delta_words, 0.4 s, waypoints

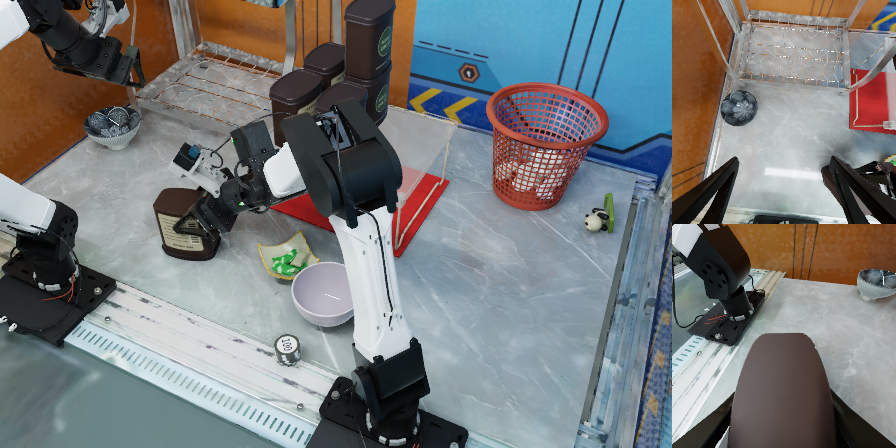R -252 724 801, -85 50 16, 19 0 98, 67. L -378 554 966, 22 81 54, 93 0 -37, 94. Camera 807, 0 68 73, 100 0 0

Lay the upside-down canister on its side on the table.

R right 3 up 36 near 2 tipaway 3 ccw 1 tipright 4 close 41 L right 0 open 1
